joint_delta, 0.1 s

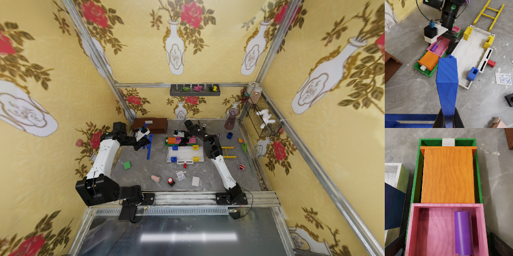R joints 29 151 127 -45 -36 -55, 458 62 23, -2 66 -75, 100 2 -1, 93. L joints 11 78 74 -67 44 61, 293 245 253, 38 -63 -67, -85 -52 0, 10. Camera -134 -53 893, 65 0 -76, 0 -100 -1

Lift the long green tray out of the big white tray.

R494468496457498486499 L500500500500500500490
